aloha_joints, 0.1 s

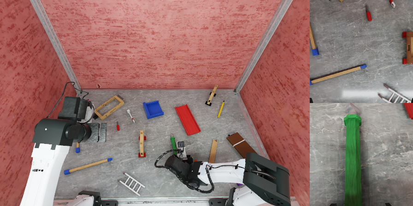R joints 63 89 33 -7 38 49, 225 -88 36, 71 4 -70, 8 -100 3, 46. L joints -7 65 88 -85 -3 -7, 224 288 303, 46 0 -89, 1 -100 1, 94. Camera -101 51 885, 63 -2 -77, -1 -100 1
[-0.114, 1.132, 1.536, -1.487, -0.049, -0.118, 1.00, 1.106, 1.554, 0.574, -0.116, 0.668, 0.847, 0.49]

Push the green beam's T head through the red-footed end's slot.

[-0.114, 1.132, 1.536, -1.487, -0.049, -0.118, 1.00, 1.071, 1.614, 0.567, -0.003, 0.616, 0.797, 0.50]
